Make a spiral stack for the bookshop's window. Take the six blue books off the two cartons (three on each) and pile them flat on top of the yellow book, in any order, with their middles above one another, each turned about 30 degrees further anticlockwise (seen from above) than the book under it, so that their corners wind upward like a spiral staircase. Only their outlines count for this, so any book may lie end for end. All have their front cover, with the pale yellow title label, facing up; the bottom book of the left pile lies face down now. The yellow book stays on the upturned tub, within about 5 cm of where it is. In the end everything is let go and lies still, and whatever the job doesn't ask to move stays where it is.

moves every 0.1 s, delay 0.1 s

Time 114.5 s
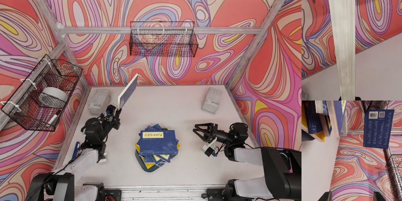C550 R557660335408504539496400501044 L461648357542510590585528456010

L518480476520516523491
L518480475520516523491
L519480475521515522491
L518482475522515521491
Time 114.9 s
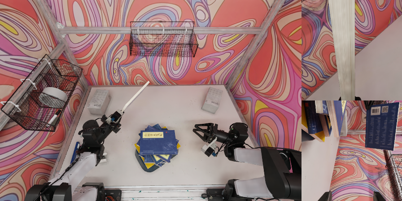C550 R557660335408504539496400501044 L466647351554510584569552450010

L518485475522515520491
L518487474522515520491
L518487474523515520491
L519487473524515519491
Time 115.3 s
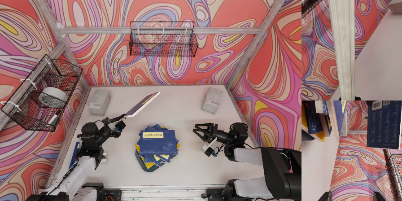C550 R557660335408504539496400501044 L470646345564509577550571451010

L519490473524515518491
L520492473523516518491
L520494473524516517491
L521495473525516517491
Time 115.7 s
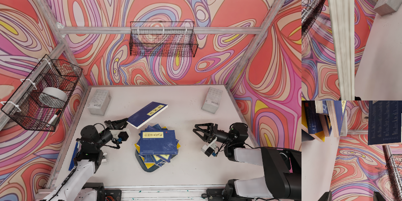C550 R557660335408504539496400501044 L474647339572508569529587460010

L521500472525516516491
L520500473526515514491
L515495480521512510491
L513494484521510508491
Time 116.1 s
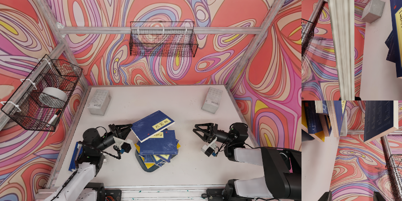C550 R557660335408504539496400501044 L479652332580509559510595471010

L511495487519509507491
L511499488518509506491
L509498489515508504491
L508495492514507503491
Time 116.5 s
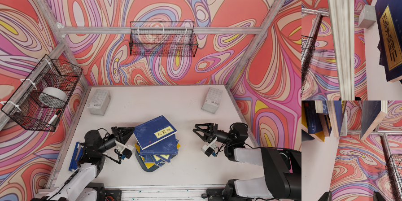C550 R557660335408504539496400501044 L481654330583509555502598481010

L507494493514506502491
L506495494513506502491
L505497493512505502491
L505494493512505502491
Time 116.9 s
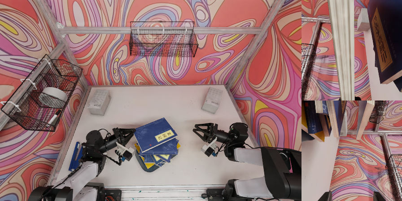C550 R557660335408504539496400501044 L482657330585508552498599488010

L505492493511505501491
L505491494509504500491
L504491494507503500491
L504491494506502499491
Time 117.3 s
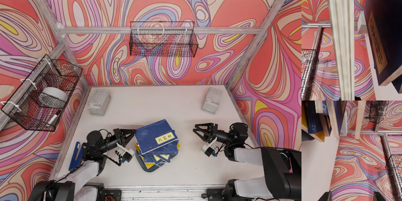C550 R557660335408504539496400501044 L482657329586507550495600494010

L503491495505502499491
L503491495505502499491
L502492496504502499491
L502494497
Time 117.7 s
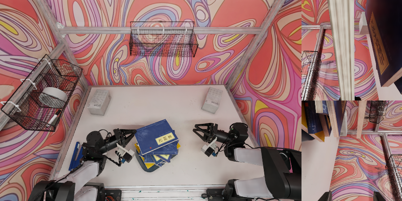C550 R557660335408504539496400501044 L483656328587505549496600497010

L501496498
hold
hold
hold
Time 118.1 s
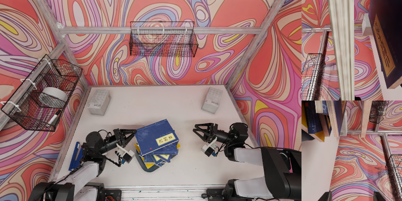C550 R557660335408504539496400501044 L483654328588504548496600500010

hold
hold
L499506501
L499512502
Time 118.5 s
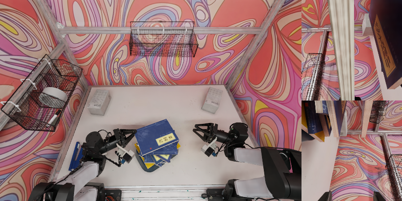C550 R557660335408504539496400501044 L483654328588504548496600499010

L498519503
L498521504
L498518503
L498514503504501500491
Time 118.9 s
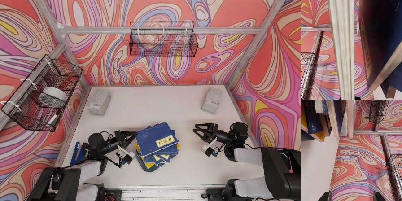C550 R557660335408504539496400501044 L483662328588507547496600494010

L498509503505501500491
L498506502505500500491
L498505501503499500529
L498504501501499500529
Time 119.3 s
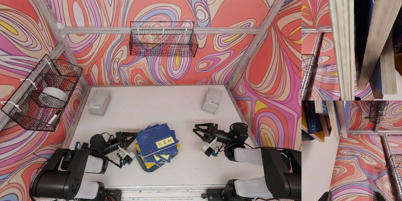C550 R557660335408504539496400501044 L483665328589504546496600498015

L498504501500499500522
L498505501
L498507501
L498507501497499501500
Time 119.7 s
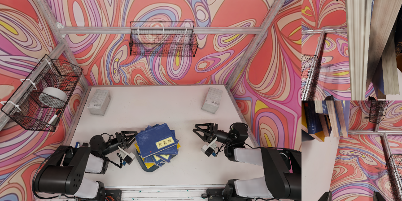C550 R557660335408504539496400501044 L483664328589503546497600500037

L497506500
L495505499
L493502497
L492497495501500501500
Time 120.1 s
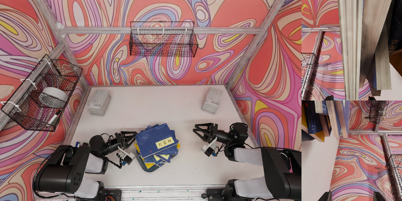C550 R557660335408504539496400501044 L482666329588504547497600497037

L490495493
L488496491
L485498488
L483498486
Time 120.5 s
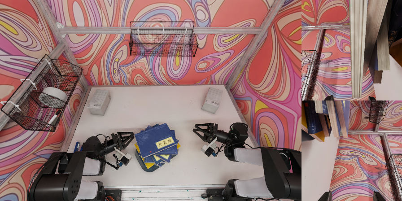C550 R557660335408504539496400501044 L477664327587503549497600499037

L489495491501503501500
L496493496501504502500
L501494498500504502500
L501494500500503502500
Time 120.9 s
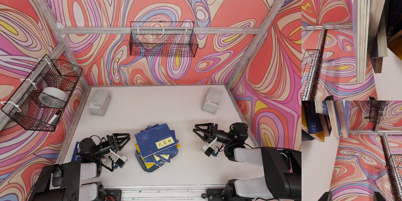C550 R557660335408504539496400501044 L474661325588503548496600501037

L500496499498501503500
L500497499497500503500
L500495499497500504500
L500497500496499504500
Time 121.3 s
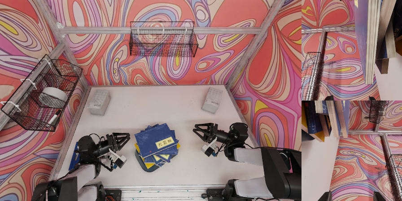C550 R557660335408504539496400501044 L474659324588505547494600501037

L500498500494499504500
L501498500494499505500
L501497501494498506500
L501497502494497507500
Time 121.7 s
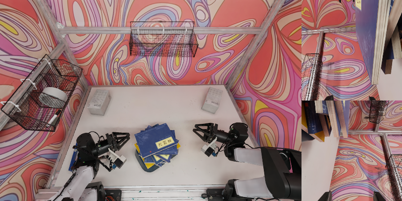C550 R557660335408504539496400501044 L474657324587510548489599499037

L501497504492495508500
L500496507491493510500
L499499514489489512500
L498503519486485514500
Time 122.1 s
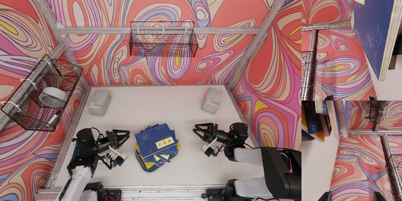C550 R557660335408504539496400501044 L474653326584519551482598493037

L498508524485482515496
L497509527485480516500
L498511528485479517500
L499511528485478517500
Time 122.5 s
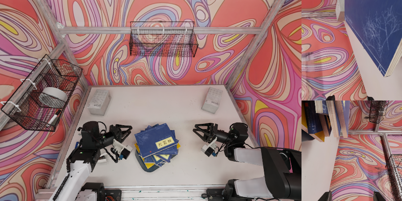C550 R557660335408504539496400501044 L477655332573538558471593477034

L503512526484479517500
L504513524484480516500
L500509517489484512500
L499507513490486511500
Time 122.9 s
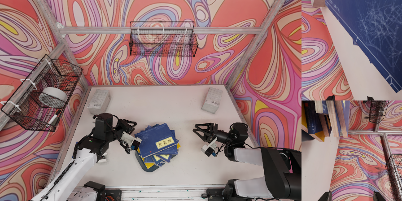C550 R557660335408504539496400501044 L481659338557557559461582458034

L500505509491489510500
L503501508493492509500
L502500505494494507500
L501499504495495506500
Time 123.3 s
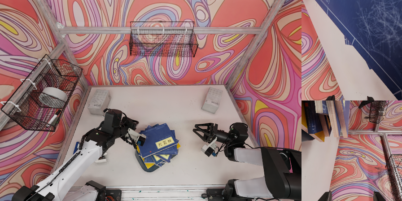C550 R557660335408504539496400501044 L482662340547567558458575448034

L500500503497496504500
L500501501499498502500
L499503499
L499505499
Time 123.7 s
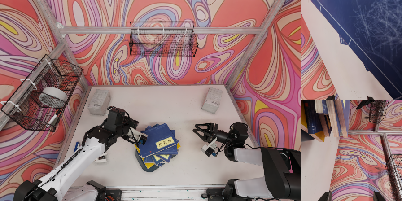C550 R557660335408504539496400501044 L482663341544570557457572445034

L500504499
L501498500
L502493501503499499500
L502493501503499499500
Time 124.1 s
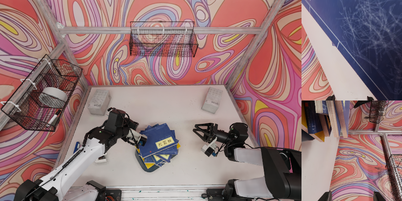C550 R557660335408504539496400501044 L481665340543571556457571444034

L502493501503499500500
L502493501503500500500
L502493501503500500500
L502493502
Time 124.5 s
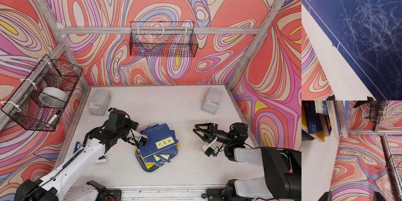C550 R557660335408504539496400501044 L482665340543571556457571444034

L501494502
L501496502
L501497501
L501497501
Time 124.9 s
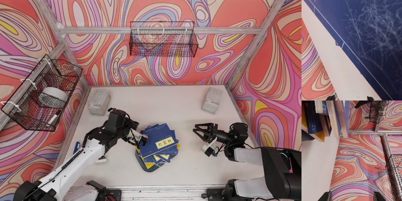C550 R557660335408504539496400501044 L482664340543570557457572445034

L501498501
L500498501
L500498501
L500498501
L500498501
L500498501
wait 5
L504500496
L506499493501501499500
L507500491
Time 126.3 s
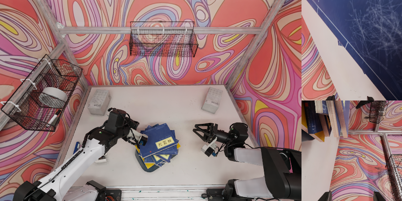C550 R557660335408504539496400501044 L483663340544569558457573446034

L505502490
L502507492
L498511494497499502500
L497512496497499502500
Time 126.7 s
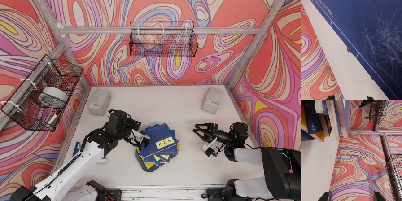C550 R557660335408504539496400501044 L485660338546566559458575449034

L497512496497499502500
L497512496497499502500
L497512496497499502500
L499511493497499502500
L501508490
L503505488
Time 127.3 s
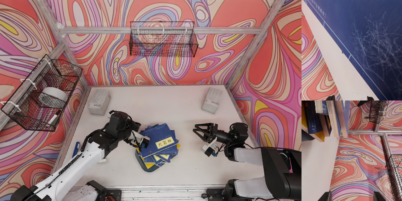C550 R557660335408504539496400501044 L485663337545568558457573447034

L502502487
L502503486
L502505486
L502506485
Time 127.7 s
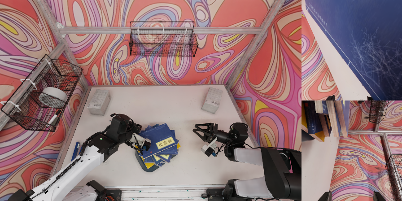C550 R557660335408504539496400501044 L487661334545567559457574449034

L502507485497500501500
L501508487496500501500
L499509491496500501500
L499499496498499500500
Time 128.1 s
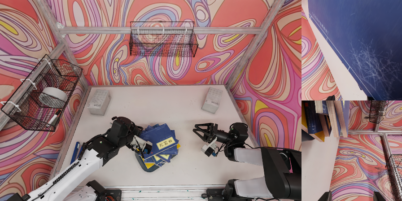C550 R557660335408504539496400501044 L488661331546566559458575449034

L500489499499499500500
L500484499
L500479499
L498477498
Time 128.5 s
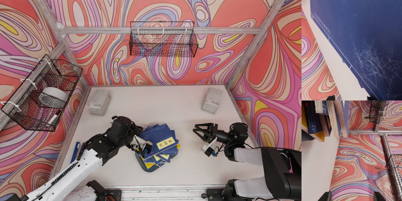C550 R557660335408504539496400501044 L488658331545567559458574448034

L496477496
L492478491
L488480486499500500500
L488481484
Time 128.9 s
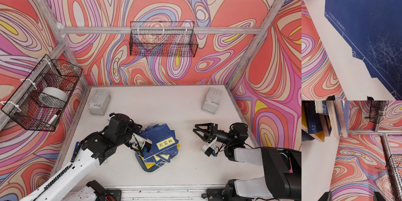C550 R557660335408504539496400501044 L487652329545566560459575448034

L489481484497501501500
L492482488497501502500
L493485490497501502500
L495492492497501502500
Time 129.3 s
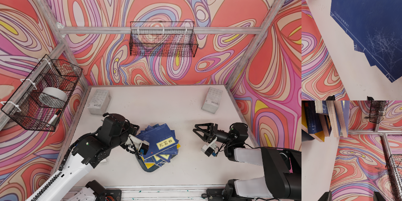C550 R557660335408504539496400501044 L484646325545567559458574447034

L497495495
L499496497
L500495499
L500495500
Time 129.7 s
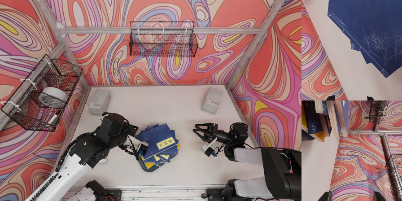C550 R557660335408504539496400501044 L483646324544569557457572446034

L500495500
L501496500
L500498500
hold
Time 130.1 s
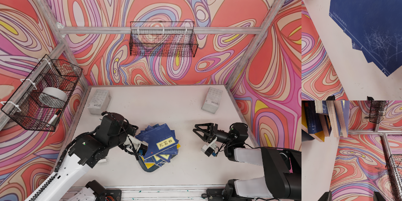C550 R557660335408504539496400501044 L483645324544569558457572446034

hold
hold
hold
L500506504499502500500
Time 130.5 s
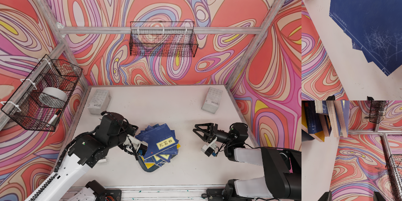C550 R557660335408504539496400501044 L483645324544569557457572446034

L500513509497503501500
L501516515496506501500
L504516519496509500500
L505517522496513499500
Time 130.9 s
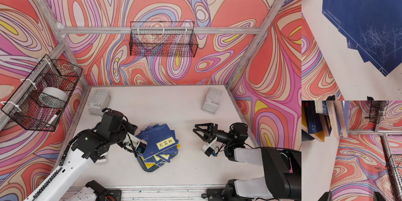C550 R557660335408504539496400501044 L481650328544574552454568443034

L507518524496516499500
L508519524496518499500
L509520522497518499500
L509515516499515499500
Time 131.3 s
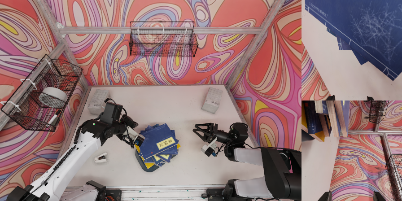C550 R557660335408504539496400501044 L481658336548578540446562443034

L508511510500512499500
L507512499501508500500
L505515492501505500500
L504514490500503500500
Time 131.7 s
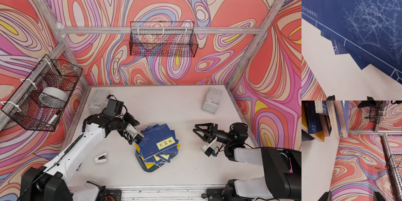C550 R557660335408504539496400501044 L483662339551578536442562448034

L503512489
L505505490
L506502490
L506502489501501499500
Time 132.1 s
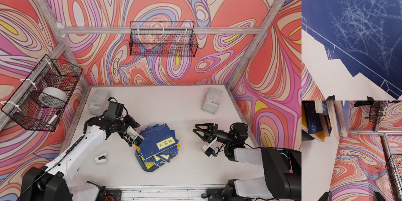C550 R557660335408504539496400501044 L483664337552578535441562449034

L504501492
L503502494499499499500
L502503495
L502503495
